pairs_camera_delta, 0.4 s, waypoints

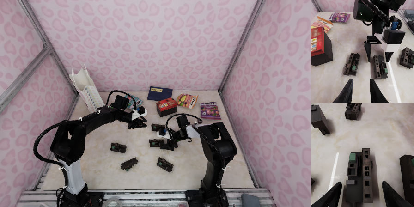R 40 235 925, -78 41 47, -2 -77 64, 73. L -62 116 888, 85 34 41, 1 75 -66, 31. Camera 880, -1 -65 -76

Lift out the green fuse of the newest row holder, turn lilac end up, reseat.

R: position x=+2 y=+6 z=+1 rotation rx=-0.5 ry=+0.6 rz=+0.2 grip=+1 | L: position x=+0 y=+0 z=+0 grip=+1
